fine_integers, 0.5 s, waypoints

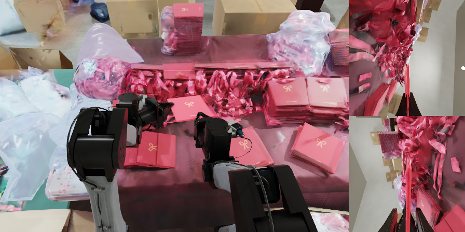R 383 -110 155, 96 9 -26, -26 1 -97, 27. L 467 -15 135, 60 -78 -17, 25 -2 97, 4. Camera -114 1 749, 65 -3 -76, -5 -100 0
38308,-10997,15468,-14235,13415,-9962,2658,46728,-1519,13493,16000,7146,3394,381

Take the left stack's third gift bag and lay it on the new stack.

39563,-10908,14795,-14254,13425,-9957,1342,46735,-1514,13489,16000,7155,3403,0
